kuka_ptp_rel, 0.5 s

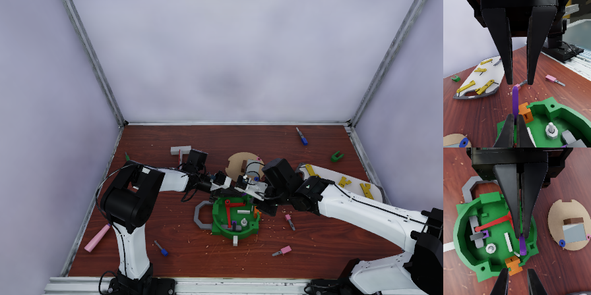R joints 45 77 54 -29 -4 -28, 245 -38 153, 37 49 -79, 92 -33 23, 18. L joints -23 108 54 4 78 64, 272 9 129, -26 -95 -17, -92 30 -26, 5. Camera -155 47 862, 66 2 -75, 1 -100 -2

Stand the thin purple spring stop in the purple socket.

R: PTP_REL {A1 0.01, A2 -0.13, A3 0.00, A4 -0.09, A5 0.06, A6 0.31}
R: GRIP(16.8)
L: PTP_REL {A1 0.03, A2 -0.04, A3 0.10, A4 0.29, A5 0.27, A6 -0.39}
L: GRIP(0.0)
